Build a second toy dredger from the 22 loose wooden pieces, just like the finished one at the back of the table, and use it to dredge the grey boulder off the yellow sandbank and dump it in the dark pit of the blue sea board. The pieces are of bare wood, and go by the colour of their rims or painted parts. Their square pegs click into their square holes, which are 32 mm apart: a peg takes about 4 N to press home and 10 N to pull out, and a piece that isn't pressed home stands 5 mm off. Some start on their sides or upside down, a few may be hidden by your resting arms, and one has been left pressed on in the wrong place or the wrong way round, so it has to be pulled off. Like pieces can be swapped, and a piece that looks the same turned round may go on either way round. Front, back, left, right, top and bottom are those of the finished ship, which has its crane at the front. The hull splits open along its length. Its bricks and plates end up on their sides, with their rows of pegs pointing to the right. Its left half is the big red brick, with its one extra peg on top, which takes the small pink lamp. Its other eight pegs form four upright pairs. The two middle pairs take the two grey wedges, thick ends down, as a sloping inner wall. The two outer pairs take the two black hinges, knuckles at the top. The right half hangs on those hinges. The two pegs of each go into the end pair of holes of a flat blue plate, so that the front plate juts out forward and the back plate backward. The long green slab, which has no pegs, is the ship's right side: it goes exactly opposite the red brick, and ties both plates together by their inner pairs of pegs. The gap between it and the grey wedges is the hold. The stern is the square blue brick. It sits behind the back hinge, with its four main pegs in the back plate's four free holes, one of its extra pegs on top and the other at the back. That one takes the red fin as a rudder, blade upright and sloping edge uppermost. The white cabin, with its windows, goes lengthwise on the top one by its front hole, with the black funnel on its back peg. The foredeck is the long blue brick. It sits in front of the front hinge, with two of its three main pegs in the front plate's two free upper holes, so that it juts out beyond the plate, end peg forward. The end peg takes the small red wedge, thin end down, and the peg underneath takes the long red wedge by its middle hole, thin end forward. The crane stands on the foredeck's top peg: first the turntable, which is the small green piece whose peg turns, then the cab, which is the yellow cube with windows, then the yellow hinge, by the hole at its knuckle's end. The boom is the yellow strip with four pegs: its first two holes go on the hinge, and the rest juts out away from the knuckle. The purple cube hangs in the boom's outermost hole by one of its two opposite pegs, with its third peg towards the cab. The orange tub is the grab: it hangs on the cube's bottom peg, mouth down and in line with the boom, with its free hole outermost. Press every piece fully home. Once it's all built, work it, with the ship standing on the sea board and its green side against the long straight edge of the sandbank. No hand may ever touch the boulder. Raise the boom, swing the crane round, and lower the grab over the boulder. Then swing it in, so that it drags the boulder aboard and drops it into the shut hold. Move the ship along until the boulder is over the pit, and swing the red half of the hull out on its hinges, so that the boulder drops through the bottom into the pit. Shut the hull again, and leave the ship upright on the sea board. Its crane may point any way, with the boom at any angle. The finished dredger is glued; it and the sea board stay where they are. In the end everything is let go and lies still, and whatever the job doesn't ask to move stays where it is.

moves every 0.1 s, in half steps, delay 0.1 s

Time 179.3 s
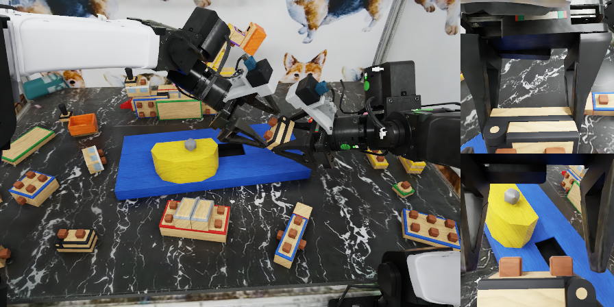C541 R522587362418540541533475591064 L520582361583553481463525411076

L497512509500494506500
L497512509500494506500
L497512509501494504500
L499510507501496504500
L497510506
L499508504
L499508504
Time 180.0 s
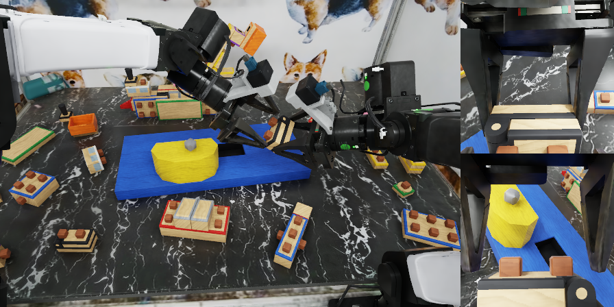C541 R522587362418540541533475591064 L519582362583553482464525410076

L499508504
L499508504
L499508504
L500508503
L499506501
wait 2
